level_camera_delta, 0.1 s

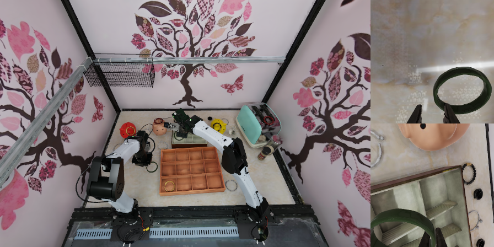R -28 763 576, -23 84 49, 19 -46 87, 8. L -235 845 379, 0 100 -1, 100 0 -8, 25. Camera 883, 0 77 64, 100 0 0

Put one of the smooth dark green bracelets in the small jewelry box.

R497506503502499502492 L500500500500500500501
